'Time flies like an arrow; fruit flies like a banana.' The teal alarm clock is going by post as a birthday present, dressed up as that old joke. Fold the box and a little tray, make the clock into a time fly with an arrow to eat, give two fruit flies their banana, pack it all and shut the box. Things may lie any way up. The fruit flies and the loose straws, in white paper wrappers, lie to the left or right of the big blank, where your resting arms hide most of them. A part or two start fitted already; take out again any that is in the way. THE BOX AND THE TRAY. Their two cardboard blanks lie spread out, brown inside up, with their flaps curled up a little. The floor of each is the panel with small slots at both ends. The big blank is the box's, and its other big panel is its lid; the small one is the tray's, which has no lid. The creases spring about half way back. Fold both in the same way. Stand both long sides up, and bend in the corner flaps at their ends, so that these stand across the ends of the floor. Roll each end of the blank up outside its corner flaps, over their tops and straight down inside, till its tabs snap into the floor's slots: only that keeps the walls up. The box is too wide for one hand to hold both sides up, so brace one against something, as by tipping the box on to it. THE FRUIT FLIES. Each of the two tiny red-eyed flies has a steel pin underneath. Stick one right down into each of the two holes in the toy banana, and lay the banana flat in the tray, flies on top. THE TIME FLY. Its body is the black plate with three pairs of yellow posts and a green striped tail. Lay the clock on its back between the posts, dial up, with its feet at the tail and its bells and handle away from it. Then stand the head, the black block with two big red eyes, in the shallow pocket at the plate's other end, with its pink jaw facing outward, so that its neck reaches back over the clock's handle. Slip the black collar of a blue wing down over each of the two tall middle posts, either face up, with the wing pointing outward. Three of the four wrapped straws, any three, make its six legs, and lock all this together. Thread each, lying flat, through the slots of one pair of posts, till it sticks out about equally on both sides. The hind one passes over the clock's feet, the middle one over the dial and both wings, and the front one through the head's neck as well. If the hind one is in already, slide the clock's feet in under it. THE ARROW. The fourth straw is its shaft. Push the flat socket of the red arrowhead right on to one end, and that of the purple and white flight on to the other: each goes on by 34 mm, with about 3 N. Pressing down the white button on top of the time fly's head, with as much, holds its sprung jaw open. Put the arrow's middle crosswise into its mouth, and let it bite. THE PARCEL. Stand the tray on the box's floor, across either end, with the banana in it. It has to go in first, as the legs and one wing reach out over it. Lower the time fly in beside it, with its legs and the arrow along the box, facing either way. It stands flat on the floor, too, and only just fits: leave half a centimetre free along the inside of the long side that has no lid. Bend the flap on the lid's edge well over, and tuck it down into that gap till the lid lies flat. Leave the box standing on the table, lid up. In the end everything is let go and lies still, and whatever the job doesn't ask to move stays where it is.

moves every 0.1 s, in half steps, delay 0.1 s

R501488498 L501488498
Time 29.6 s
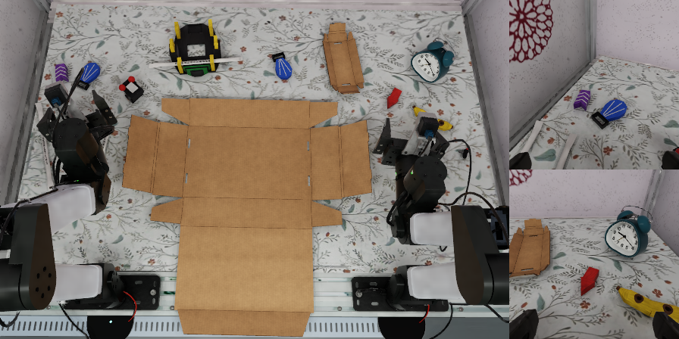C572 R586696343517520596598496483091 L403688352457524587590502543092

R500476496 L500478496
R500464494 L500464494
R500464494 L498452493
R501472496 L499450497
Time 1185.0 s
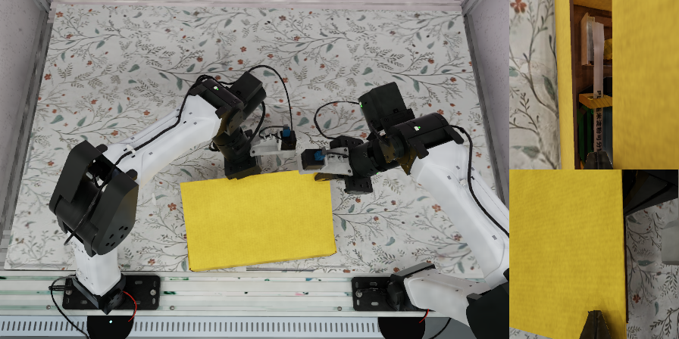C572 R532683306441581496490498600000 L503700311539586466507461408000

L496500500
L497500501
R499506504 L497500503
R497510507 L496500505
R496516511498498499500 L495498507
R495518513 L497498507
R495520513 L499496508
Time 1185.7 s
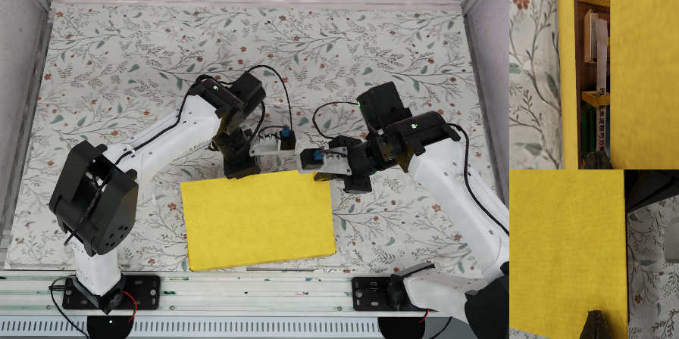C572 R532684307441581494490500599000 L502700311538586467508462408000

R497518514 L501494509
R497520514 L503492508
R497520514 L504490506
R497516514 L505488504
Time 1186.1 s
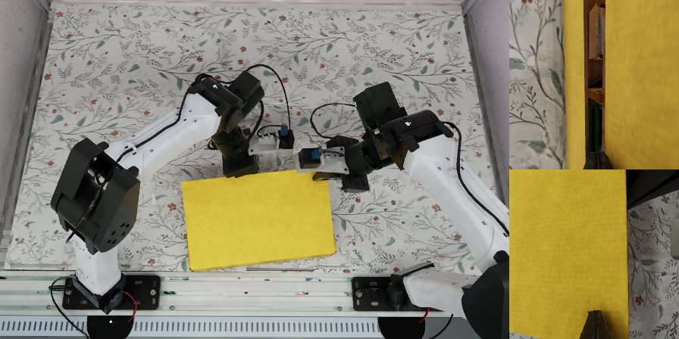C572 R531687308442581493489501599000 L501701312537587467509462408000

R498516512 L506488502
R498518512 L507486503
R498514512 L507486503
R496510509 L507486503
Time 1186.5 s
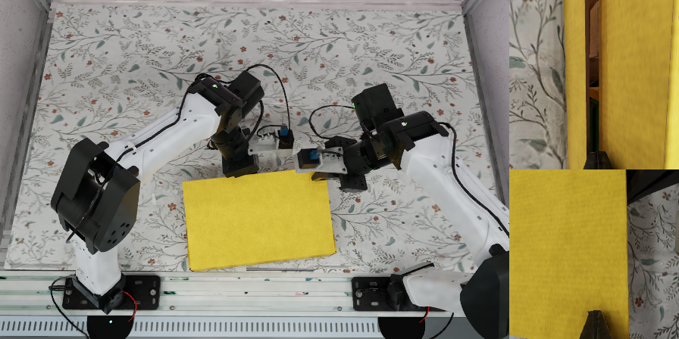C572 R531690309442581493489501599000 L501701312537587467509462408000

R496504509 L507488503
R497502507 L507488503
R497502507 L507488503
R497502507 L507488503
R497502507 L507488503
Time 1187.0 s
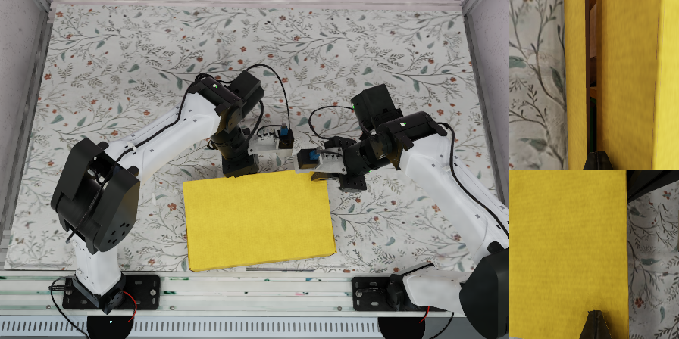C572 R531690309442581493489501599000 L501701312537587467509462408000

R497502507 L507488503
R497502507 L506492500
R498502506 L504496500
R498500506 L505498498
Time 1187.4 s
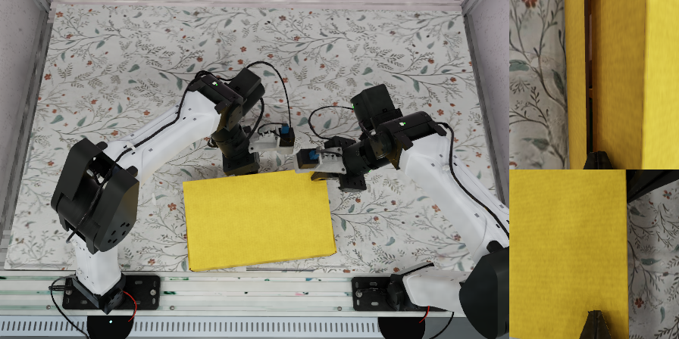C572 R531691309442581493489501599000 L501700313537587468508462408000

R499500504 L505498498
L505498498
hold
L504498500
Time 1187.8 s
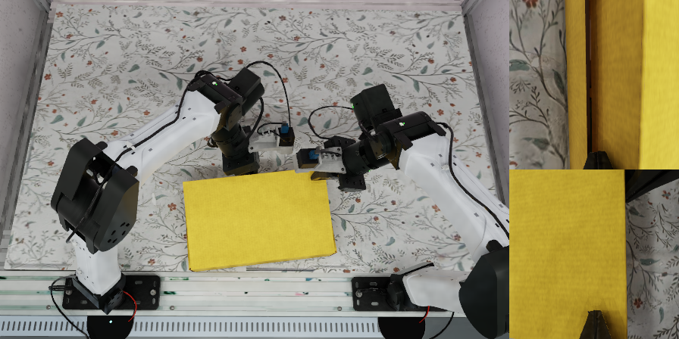C572 R531691309442581493489500599000 L501700313537587468508462408000

L503500499
hold
hold
hold
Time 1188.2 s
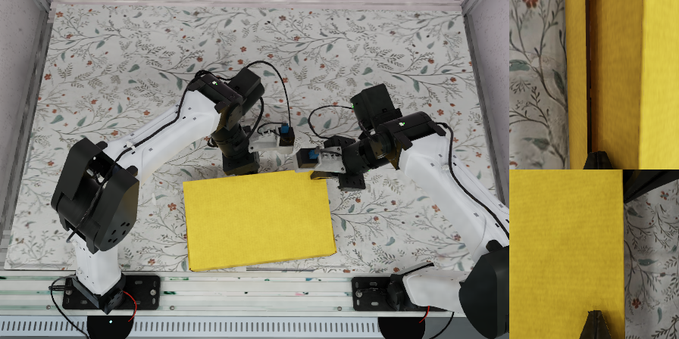C572 R531691310442581494489499599000 L501700313537587467508462408000

hold
hold
L501498509
L502496518
L498492527498500499506
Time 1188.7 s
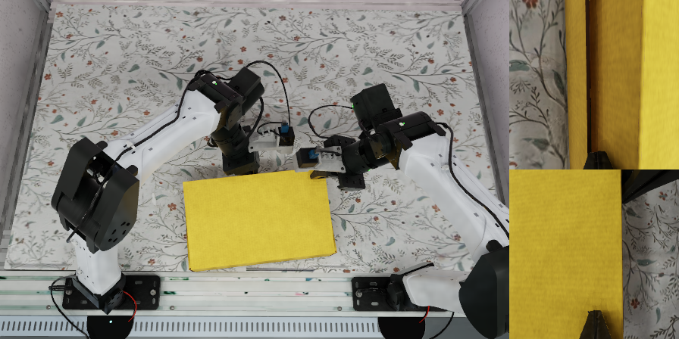C572 R531691310442581494489499599000 L502699313538586467508461408000

L496490533502500501506
L481472540504500501514
L470458544506502502512
R500508500 L461446547506502502519
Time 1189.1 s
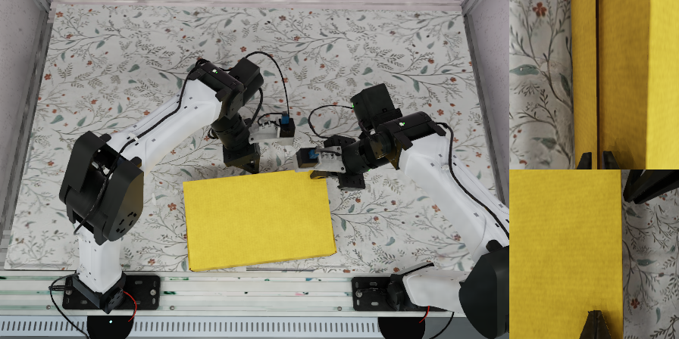C572 R531691310442581494489499599000 L502697317539585465508459409010

R501516503 L456444543505502504514
R501516503 L463466524502502505507
R500518504 L466474517502502507514
R500516504 L468478516499504508513
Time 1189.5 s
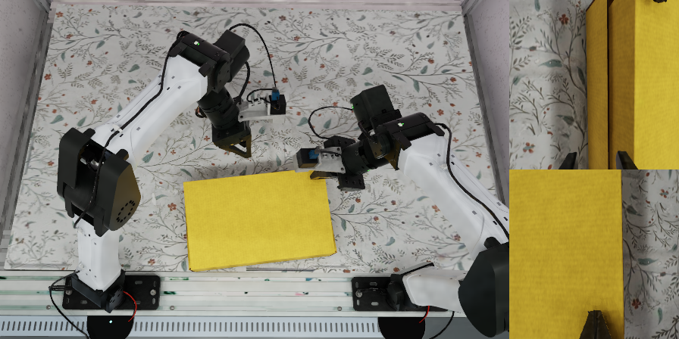C572 R531692310441581494489500599000 L497688323541585466508460409030

R500516504 L470474523502502507507
R500514504 L472478524504502506500
R499516504 L476490512504502506500
R499520504 L483500506504502506500
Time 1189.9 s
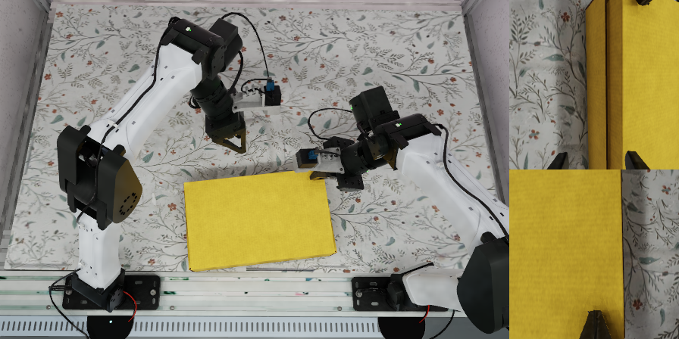C572 R531694310441581494490500599000 L495683325540585465507459409039

R499518504 L488506508504502506500
R499516504 L489508511506500507500
R499516504 L489506511506500507500
R499514504 L491506514507500505500
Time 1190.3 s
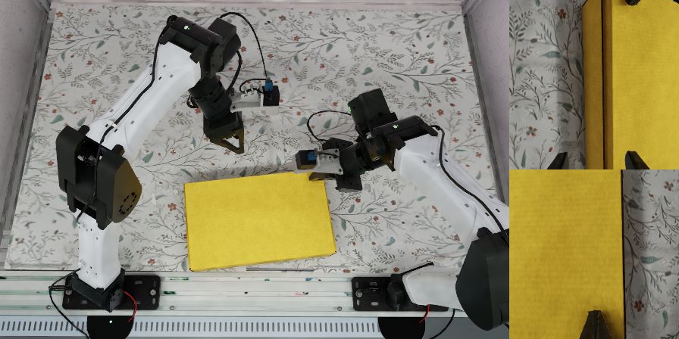C572 R531697311441581494490500599000 L494683325540584464507458409039

R499518504 L491506512507500505500
R499518504 L491506514507500505500
R499516504 L491506514507500505500
R499510504 L491506514507500505500
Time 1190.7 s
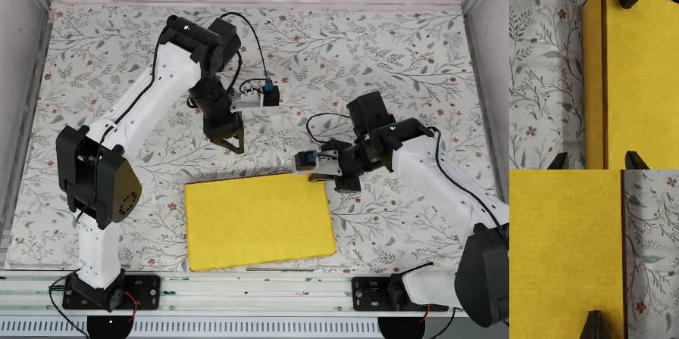C572 R531699311441581494490500599000 L494683325540584464507458409039

R499504502 L491508514507500505500
R499504502 L491506514507500505500
R499504502 L491506512507500505500
R499504502 L491506512507500505500
R499504502 L491506512507500505500
R499504502 L491506512507500505500
R500504500 L491506512507500505500
R500504500 L491506512507500505500
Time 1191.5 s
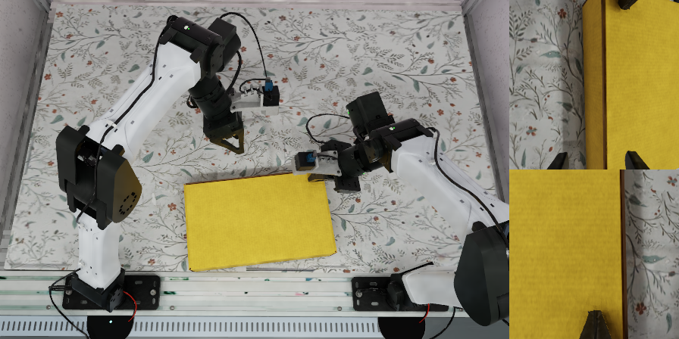C572 R531700311441581494490500599000 L494683325539585464507458409039

R503504499 L494506511505500504500
R503504499 L496504509
R503504499 L498502506
R502504501 L498502506
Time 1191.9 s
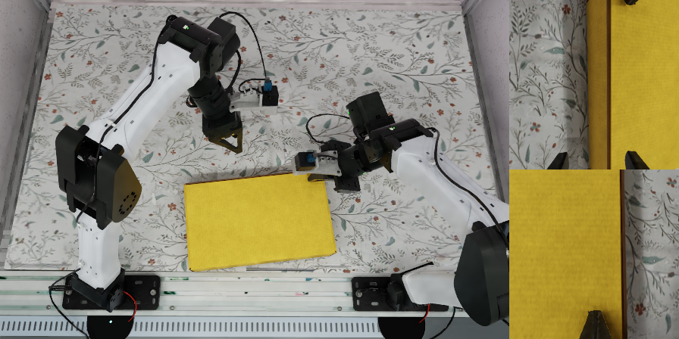C572 R531700311441580494489500599000 L493683325538586465508460409039

R502504501 L500502506
R502504501 L500502506
R503504499 L500502506
R503504499 L500502506
R502504501 L500502506
R503504499 L500500504
R502504501
R502504501
R502504501
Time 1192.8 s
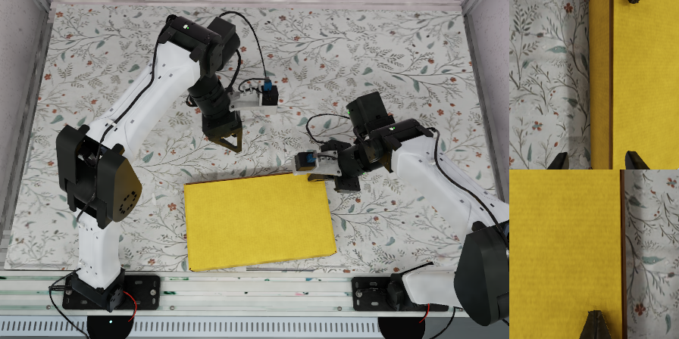C572 R531700311441580494489500599000 L493683326537586466508460409039

R503504499
R500502500
R500500500
R500496500
R500492500
R499488502
R499486502
R499482502
R499478502
R499474502
R498472506
R498468506
R498462506
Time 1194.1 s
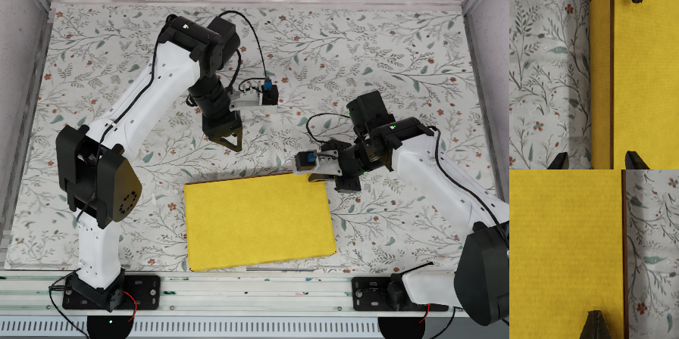C572 R531699311441581493489501599000 L493683326538586466508461408039

R500454504504500501506
R503448503504500501506
R512436502504500501514
R521424501504500501513
